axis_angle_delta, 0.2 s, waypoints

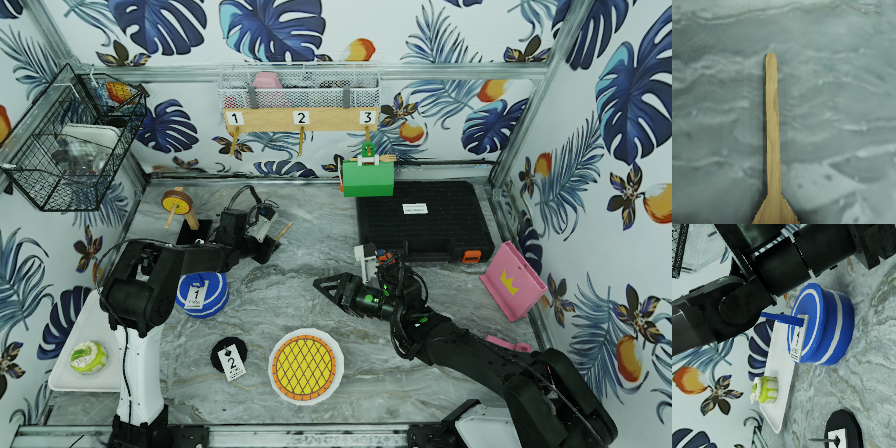R 270 -34 187, 42 88 -23, 18 -33 -93, 47. L 512 126 21, 62 -42 -66, -57 -82 -1, 42. Camera -127 -58 898, 63 0 -78, -1 -100 0

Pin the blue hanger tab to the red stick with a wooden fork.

right position: 0.1 0.0 0.1; rotation: 0.14 -0.64 -0.76 0.3; gripper: 4.8
left position: 0.4 0.0 -0.9; rotation: 0.13 0.37 0.92 1.7; gripper: 4.1
